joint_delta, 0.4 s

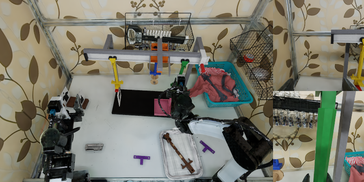R joints 34 96 46 59 43 -9, 435 -149 275, 98 -15 11, -16 -99 2, 20. L joints 6 24 30 5 1 0, 257 325 379, 98 8 20, 8 -100 -2, 68. Camera -115 49 881, 62 2 -78, 0 -100 -2

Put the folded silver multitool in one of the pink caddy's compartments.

R512511526499472505499 L500500500500500500499
